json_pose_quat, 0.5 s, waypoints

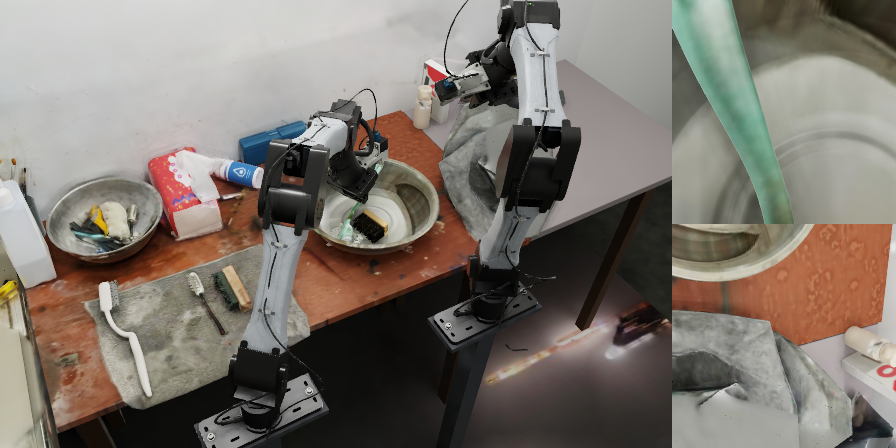R 253 -330 309, 48 5 -87, 87 -4 48, 21. L 353 -160 49, 2 -38 -92, -93 -34 12, 9. Camera -526 374 1007, 62 -33 -71, -47 -88 0
{"right": {"position": [0.253, -0.330, 0.309], "rotation": [0.157, 0.694, 0.675, 0.196], "gripper": 0.021}, "left": {"position": [0.353, -0.160, 0.049], "rotation": [0.156, 0.811, -0.551, 0.118], "gripper": 0.009}}

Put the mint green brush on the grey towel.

{"right": {"position": [0.254, -0.330, 0.309], "rotation": [0.157, 0.694, 0.675, 0.197]}, "left": {"position": [0.358, -0.163, 0.081], "rotation": [0.158, 0.809, -0.551, 0.129], "gripper": 0.005}}
